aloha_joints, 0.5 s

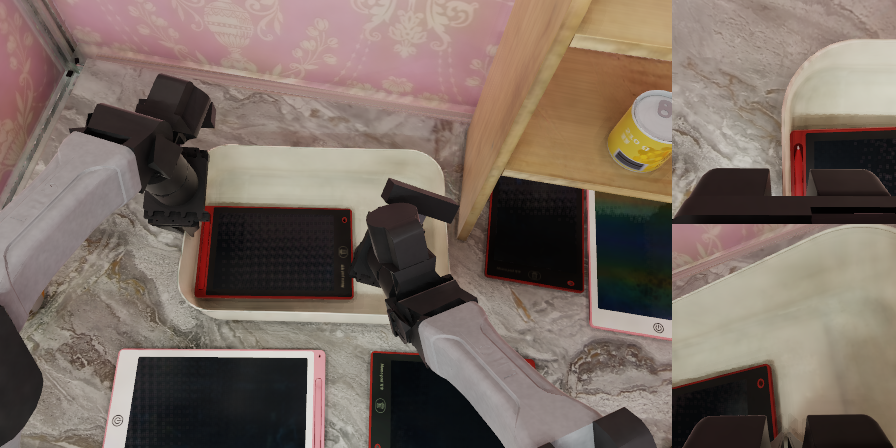R joints 34 130 87 1 6 36, 473 16 18, 68 33 -66, 6 -92 -39, 3. L joints -7 127 108 -58 -6 -16, 440 254 66, 24 7 -97, 17 -99 -3, 3. Camera 165 -6 775, 42 8 -91, 19 -98 1
[-0.126, 2.212, 1.886, -1.016, -0.102, -0.285, 0.04, 0.587, 2.266, 1.526, 0.018, 0.106, 0.631, 0.04]

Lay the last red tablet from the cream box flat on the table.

[-0.131, 2.207, 1.871, -1.006, -0.082, -0.290, 0.00, 0.524, 2.135, 1.351, 0.303, -0.184, 0.983, 0.43]
